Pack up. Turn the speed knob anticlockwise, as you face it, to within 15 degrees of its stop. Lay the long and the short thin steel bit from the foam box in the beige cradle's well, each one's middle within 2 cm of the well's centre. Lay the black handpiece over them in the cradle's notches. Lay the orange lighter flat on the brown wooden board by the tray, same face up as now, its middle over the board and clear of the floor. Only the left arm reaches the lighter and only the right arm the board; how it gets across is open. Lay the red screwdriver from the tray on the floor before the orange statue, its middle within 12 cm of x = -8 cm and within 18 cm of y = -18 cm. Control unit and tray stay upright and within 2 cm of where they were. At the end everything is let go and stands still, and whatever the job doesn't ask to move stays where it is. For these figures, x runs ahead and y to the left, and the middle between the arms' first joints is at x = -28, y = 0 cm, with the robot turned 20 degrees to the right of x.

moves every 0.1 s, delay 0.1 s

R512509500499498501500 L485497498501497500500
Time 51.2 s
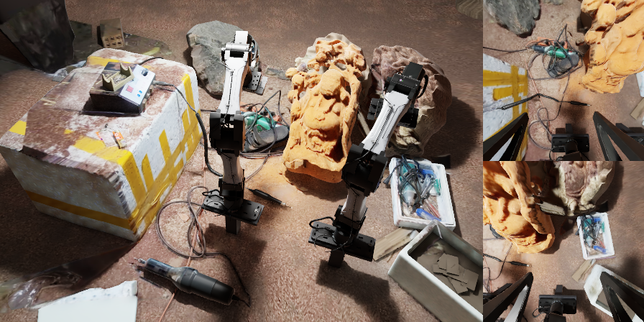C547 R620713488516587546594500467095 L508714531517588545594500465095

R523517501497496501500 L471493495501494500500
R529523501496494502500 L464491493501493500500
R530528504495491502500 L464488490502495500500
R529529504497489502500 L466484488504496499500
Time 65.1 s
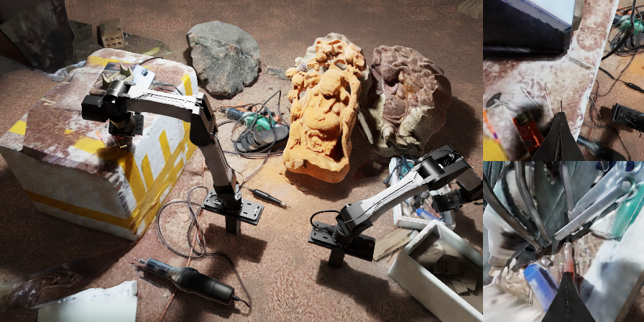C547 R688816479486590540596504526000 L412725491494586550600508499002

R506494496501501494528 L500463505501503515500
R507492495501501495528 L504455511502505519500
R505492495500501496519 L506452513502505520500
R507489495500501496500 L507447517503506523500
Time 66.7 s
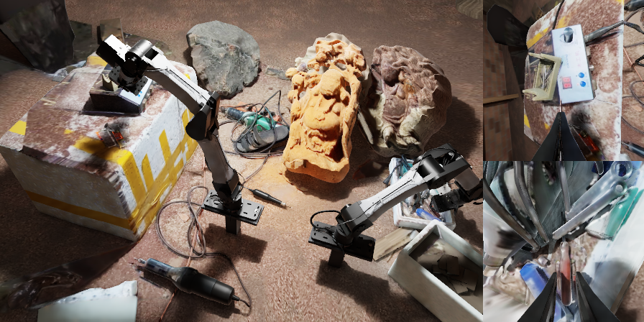C547 R689816479491591541596498527028 L408694517464573559577559474002

R497518501499500503500 L486469525502509523500
R497519501499500503500 L486472522501509521500
R498519500499500503500 L487478518501508518500
R498516500499500503500 L488482514501507515500
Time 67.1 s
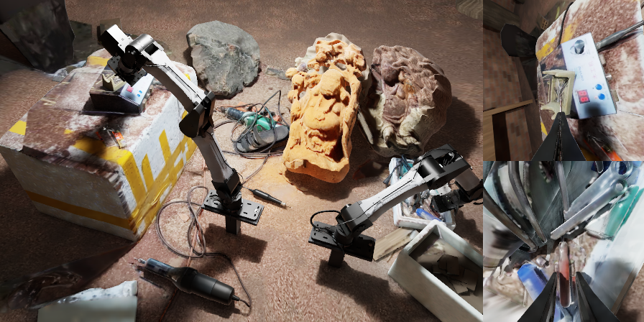C547 R689817479490591541596498527028 L404691526460568562565568467002

R499514501 L493489509500506512500
R498514501 L494488508500505511500
R497514500499500503500 L494487507501505511500
R496515500499500503500 L494485506501504510500
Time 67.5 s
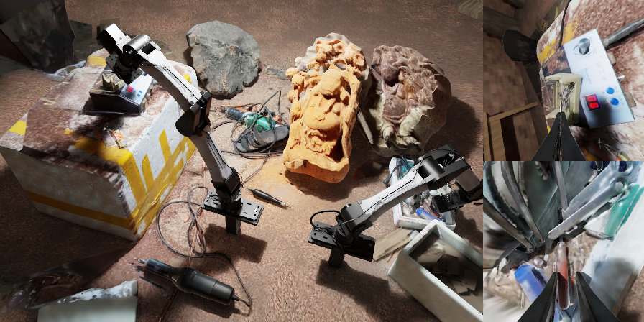C547 R690817479491591541596498527028 L401693529460568562560570462002

R496515500499500503500 L494485506502504510500
R496515500499500503500 L494486507501504510500
R496513500499500503500 L497487505501504508500
R498510501 L498484503502503508500
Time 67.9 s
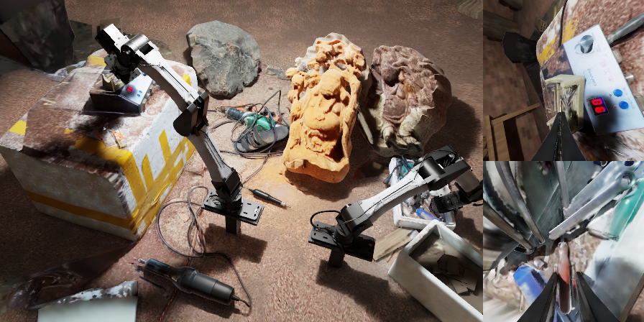C547 R690819479489591541596499527028 L400694531460568562558571459002

R499509500 L500483500502502507500
R499509500 L504483498502502506500
R499509500 L504482498503502507500
R501507499 L503483498503502506500
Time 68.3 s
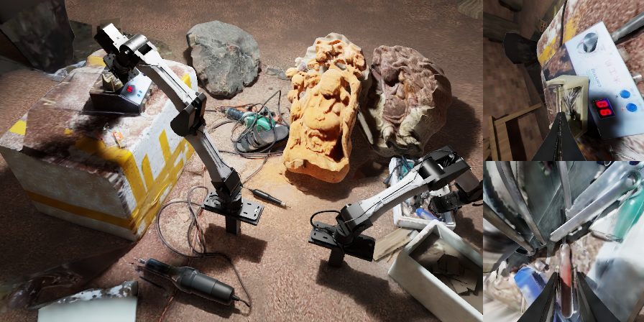C547 R689819480487590541596501527028 L398695532460568562556572458002

R502506498 L503482498503502506500
R503505498 L503476498504501508500
R503504498 L503483499503501505500
R503504498 L502496499
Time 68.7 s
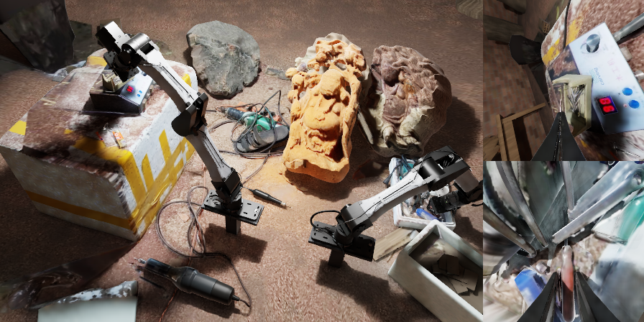C547 R688820480487590541596502528028 L399691532457564563552575459002

R502504499
R501504499
R501504499
R501504498
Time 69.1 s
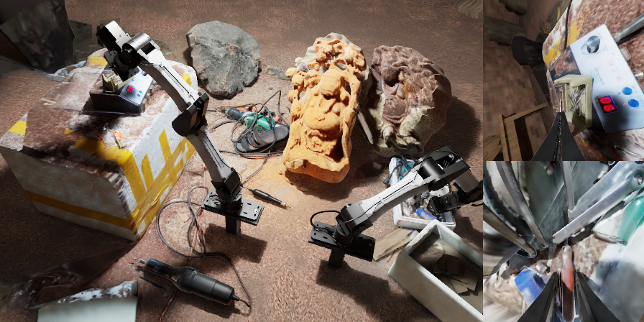C547 R688820480487590541596502528028 L399690532457564564551575459002

R502504498
R501504498
R501504499
R501504499
R501504499
R502504498
R502504498
R501504498
R501504499
R501505499499500499495 L499506502500500499500
R501505499499500499495 L498512504499500498500
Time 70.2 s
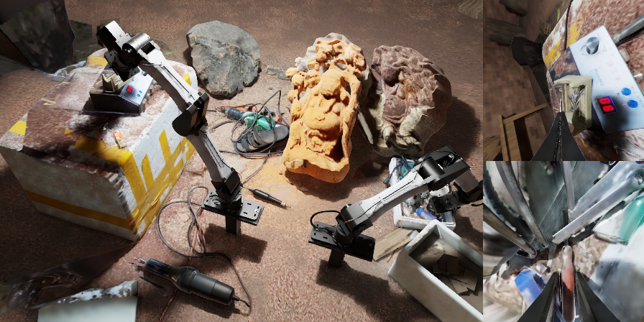C547 R688820480487590541596502528027 L399691532458564564551575459002

R501505498499500500495 L496516506499500497500
R500504498499500500495 L493514508499500498500
R500504498499500500495 L493514509499501497500
R501504499500500499495 L494516509498501497500
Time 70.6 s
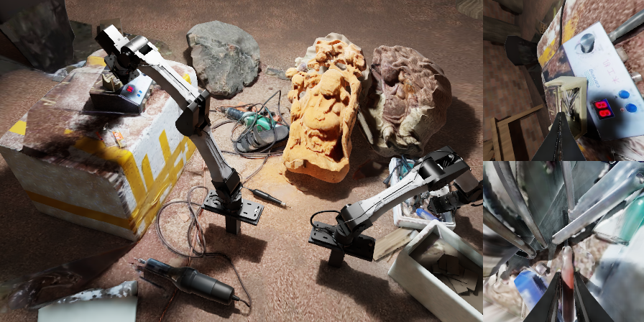C547 R688820480486590540596502528020 L399695533460567563554573457002

R501504499500500499495 L494518510498501496500
R501504499499500499495 L494521510498501495500
R501504499499500499495 L493521509498501495500
R501504499500500499495 L493520508498500495500
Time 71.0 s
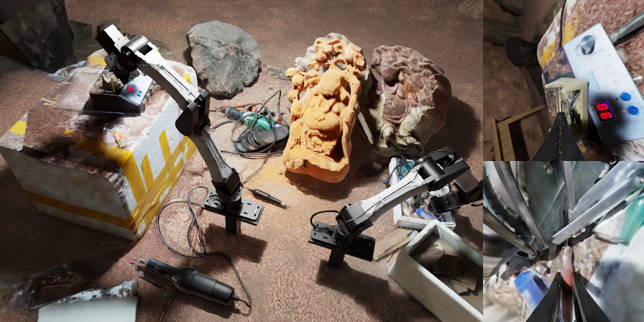C547 R688820480486590540596502528018 L399696534460567563553573457002

R501496499494500497508 L494517507498500496500
R501487499488500496500 L494516507498500496500
R503483496484500494500 L494516507498500496514
R505480492480501493500 L495516507498500496508
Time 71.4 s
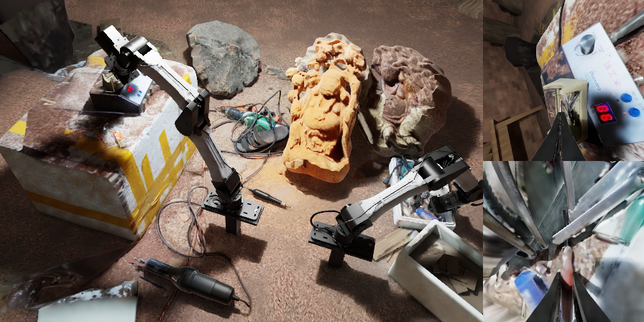C547 R688820480486591540596502528018 L398696534461567563554572457002

R507476488480501492500 L496513505498500497500
R508472485481501492500 L499505502
R510467479482501492500
R511463475482501493500 L501499499
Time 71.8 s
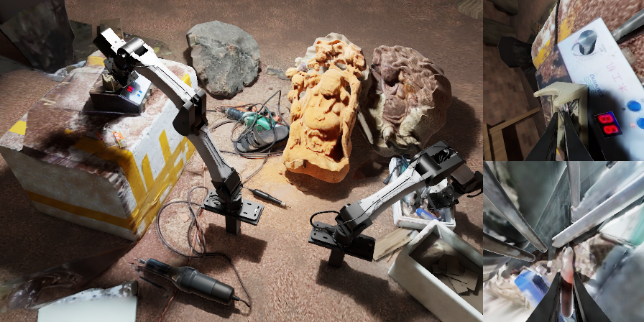C547 R688820480491597522596502529018 L397700536463569562556570455011

R511457471484502494500 L503493495501499501500
R510452472488501495500 L505487491501499503500
R508442478493502497500 L507479488502498504500
R508433484497503497500 L509473485503498506500
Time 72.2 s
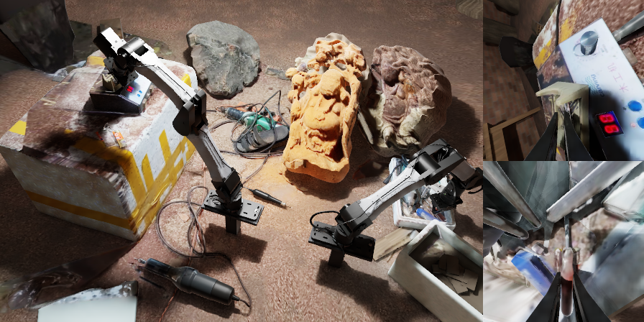C547 R690818473496600506596502528018 L397700536463569562555570455011

R510425491502507494500 L514469481505492503500
R511421495505512491500 L518466477506487499500
R509428498508517489500 L518474475506481494505
R505440499509521489500 L515485476506478490505
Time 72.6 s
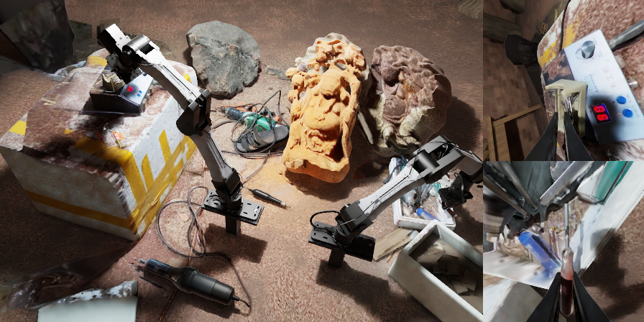C547 R695804470503600506598496521018 L401694533460566563558572462011

R495454505511522490500 L515497476505476487500
R492460511514523489500 L515502476505476486500
R481460517514518492500 L513501478504477488500
R475457522513513493500 L511499481504480491500
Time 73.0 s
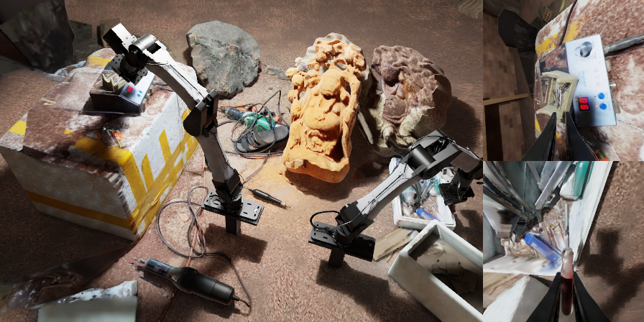C547 R692798468512599509599488500018 L405694527457570557574564478015

R469455530513508494500 L510499482504482492500
R474461527511504496500 L508499485503486494500
R471466524510503498500 L509499484503486495500
R467471521509503499500 L511501482503486495500
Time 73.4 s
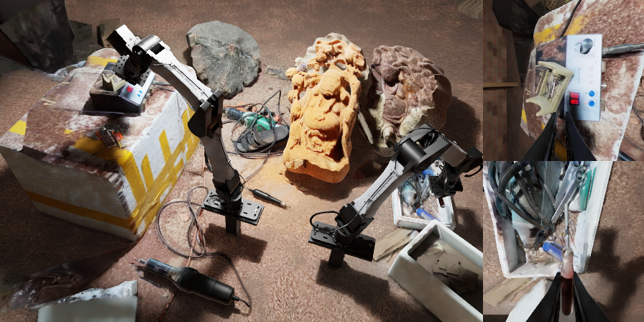C547 R684793474516598514598485491018 L407696524455573552582556492015

R457473521509503500500 L513503480503485494500
R465472520508501500500 L509497484503488498500
R468473522510503499500 L508497483503488498500
R468476522511506498500 L508500481503487497500
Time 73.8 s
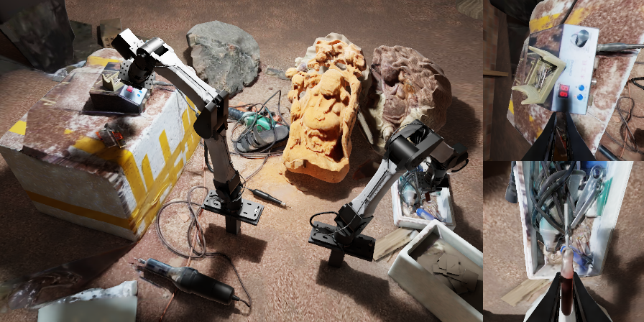C547 R673791478514598516599488488018 L411699520456576547587549503015

R458480523511507499500 L510505478503485496500
R466479522510506499500 L508501481503487498500
R470482522511507498500 L508502480503487498500
R470485521512508497500 L507503479504486498500
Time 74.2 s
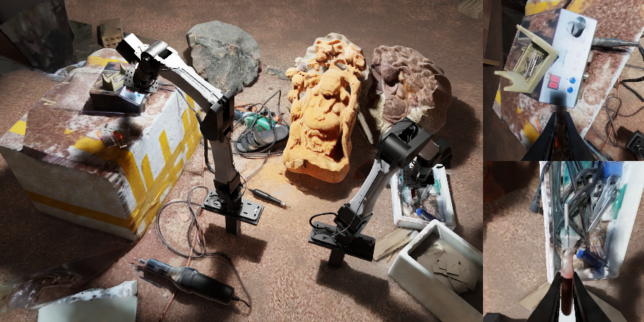C547 R661792483514597519598489483018 L415702516457579544590542513015

R461489521513508498500 L509508476503484496500
R470486519511506498500 L507504480503487498500
R474488519512506498500 L506504481503487499500
R475490518512506498500 L506506481504486498500
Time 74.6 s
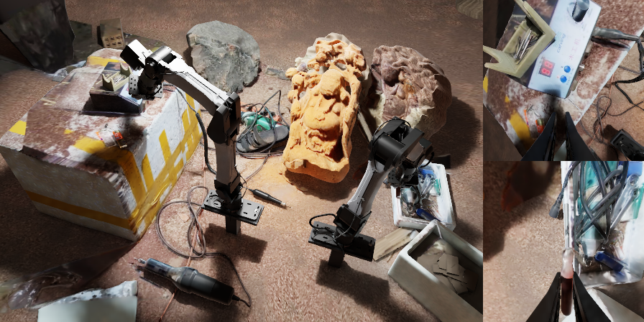C547 R650795487514596522597491477018 L418706511458581540591535524015

R465495517512505499500 L507510479504484497500
R471492516510503499500 L504505483503487499500
R474494516511503498500 L503504485503486499500
R476496515512504497500 L501504487504486499500
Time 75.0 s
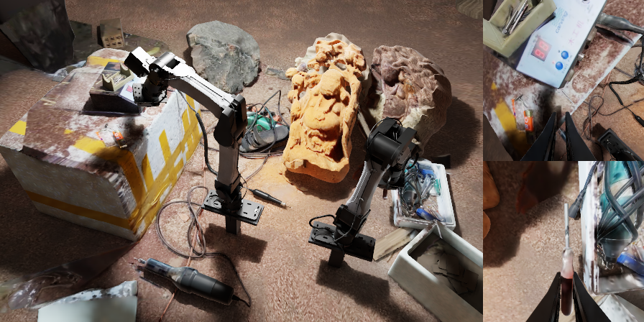C547 R639799489513596526596494473018 L421710507459583537589528536015

R468501514512504498500 L503508486504484498500
R476497513511503498500 L502504487503487499500
R479498514512504498500 L500502489504485499500
R480501515513506498500 L498501491505483499500
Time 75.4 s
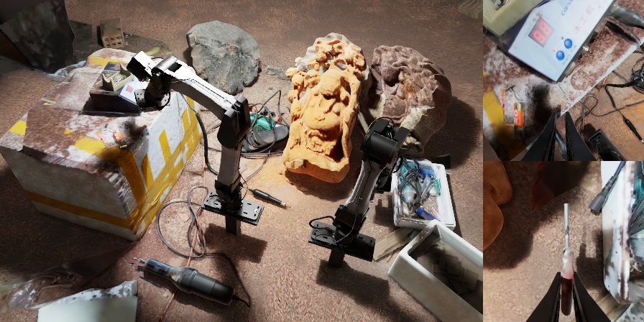C547 R629805490513595529596496471018 L423714505459584535586522547015

R477505512512505499500 L498503492504482498500
R478512510511505500500 L497503495505480498500
R484515509511506499500 L495501497506478498500
R491508510511504499500 L496501498505482499500
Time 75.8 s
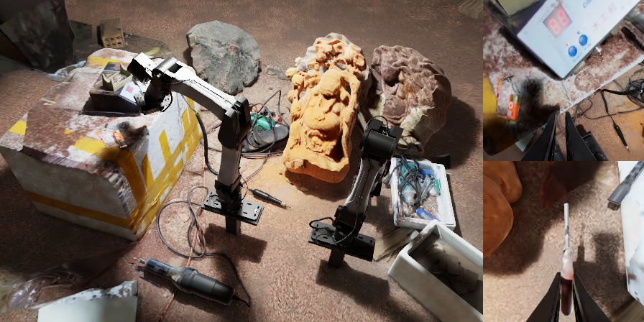C547 R621810490514593533595498468018 L423715504458585532579516559015

R496505512510503498500 L494501499505482499500
R501501515510502497500 L493502500504483499500
R500503513509501498500 L492503501504484499500
R498502509507500499500 L492503501503486500500
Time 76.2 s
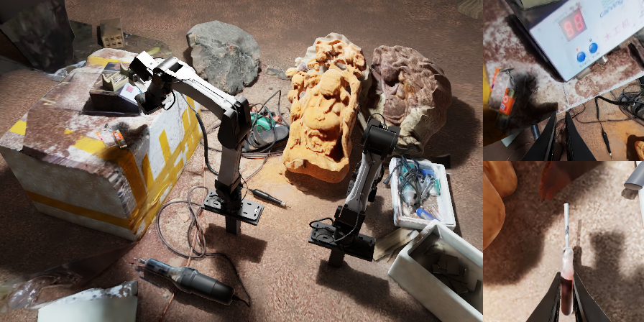C547 R619817490515592536593499464018 L423715505457585530569509572015

R499500508506500499500 L491503501502487500500
R500498510505500499500 L492502501502488501500
R500499509503499500500 L491503501502489501500
R499500508 L491502501502489502500
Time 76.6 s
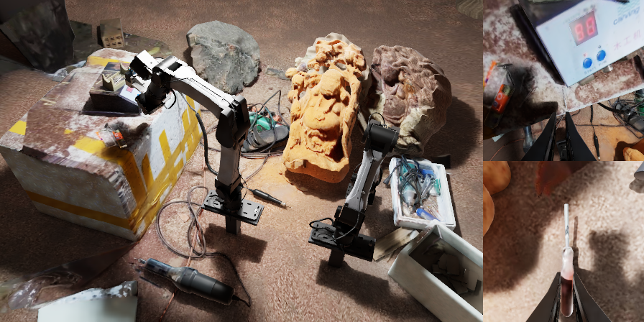C547 R618821491516591537593499462018 L422717507456585528559504580015

R499501507501499501500 L491502501502490502500
R499501507 L492503502502490501500
R499498506 L493503500501493501500
R500500500500500500500 L500500500500500500500
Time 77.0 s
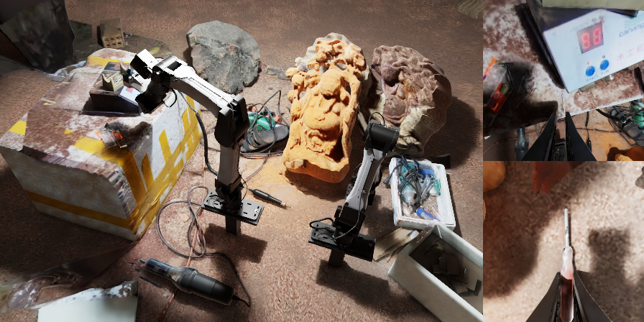C547 R619823491515592537593500462018 L421717508455585527552501585015

L500500500500500500500
hold
R500495499
R499495498
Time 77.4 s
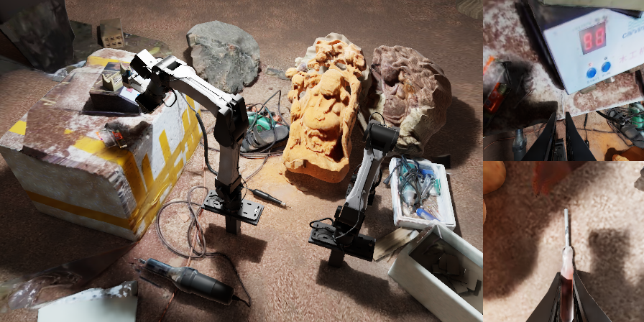C547 R619823491516591538593499462018 L420718509455585527551500586015

R499495499
R499495499
R499495498499500500519 L498503501500497501500
R499495499499500500519 L496508502501494502500
R498495499500500501512 L493513504501491502500
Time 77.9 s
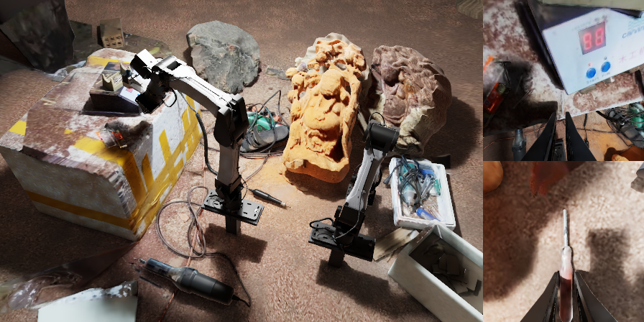C547 R620822491518591537592498461030 L421718509455585527551499586015

R496496499 L491516503501489503500
R497495500 L491507501501491504500
R497495501 L491502500501493504500
R497485498503499500500 L493498498501496504500
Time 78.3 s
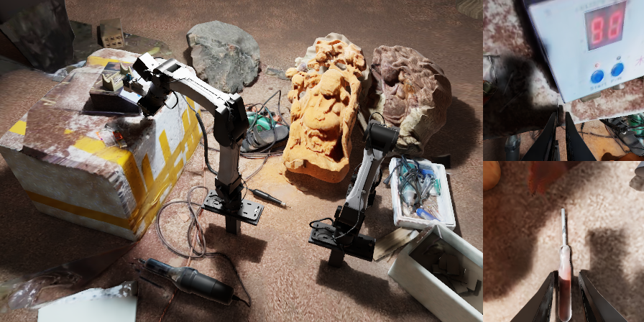C547 R619822490517592536592498461036 L420723511454586524545499589015

R498474497506500498500 L495498498501497503500
R507464494506500497500 L496503497500498502500
R516460494505500497500 L497507497499498501500
R520466492502499498500 L497508497498498500500
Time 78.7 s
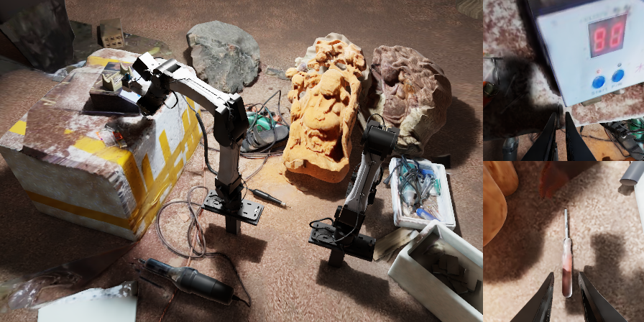C547 R619814489517590539592499461036 L419723511453585524544499590015

R519469487 L498509497498498499500
R515473485497496501500 L498511497497499499500
R515472488498496500500 L498515498497499498500
R511479494499496500500 L498514498497499498500
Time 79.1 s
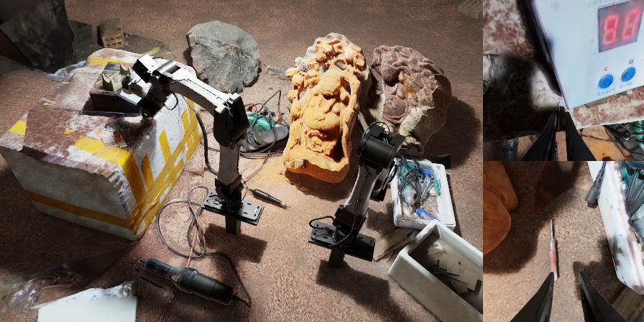C547 R625804485519589540591499459036 L419725511454586523543499590015

R508483495499496500500 L497510499497499499500
R507486495499496500500 L498510498497499498500
R510483497500497499500 L498509498497499498500
R512482501501497498500 L498509498498499498500
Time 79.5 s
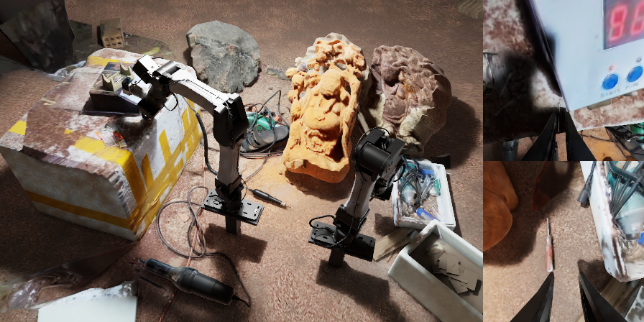C547 R627799482517591539591500459036 L419725511454586522543500590015

R511484503502497498500 L498509498498499498500
R510486502502497498500 L498509498
R509487502502497497500 L498509498
R510486503502497497500 L499508499
